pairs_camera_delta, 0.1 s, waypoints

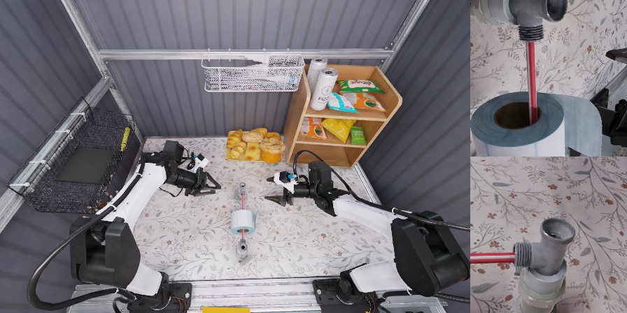R 126 121 729, -92 2 39, 19 -84 51, 68. L -71 114 678, 82 35 45, 57 -52 -64, 31. Camera 791, -1 -64 -77

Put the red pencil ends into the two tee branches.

done
